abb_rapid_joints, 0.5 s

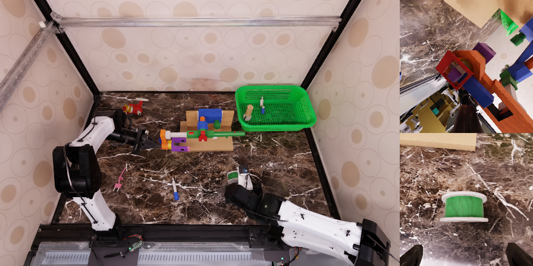R joints 66 51 26 -37 33 46, 178 -175 78, 65 7 -76, 10 -99 0, 89. L joints 0 108 80 -74 65 -29, 321 158 167, -6 -91 -42, 65 -36 67, 0. Camera -89 -15 912, 53 0 -85, 0 -100 0
T_ROB_R: MoveAbsJ [66.1,50.9,25.6,-37.2,33.0,46.1], vmax, fine, tool0;
T_ROB_R: g_MoveTo 89.1;
T_ROB_L: MoveAbsJ [0.3,107.6,80.3,-74.4,64.8,-29.5], vmax, fine, tool0;
T_ROB_L: g_MoveTo 0.0;

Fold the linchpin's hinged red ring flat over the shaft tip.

T_ROB_R: g_MoveTo 89.6;
T_ROB_L: MoveAbsJ [0.2,112.1,85.6,-77.3,65.4,-28.8], vmax, fine, tool0;
T_ROB_L: g_MoveTo 0.3;
